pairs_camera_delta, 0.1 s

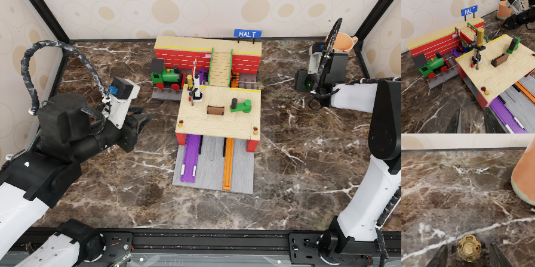R 355 -196 821, 4 -40 92, 100 1 -4, 47. L -134 -45 561, 55 -42 73, 78 56 -27, 26. Camera 702, -3 -43 -90

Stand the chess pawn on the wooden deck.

R: position x=+0 y=-12 z=-1 rotation rx=+1.4 ry=+0.1 rz=+0.0 grip=+1 | L: position x=+0 y=+0 z=+0 grip=+1
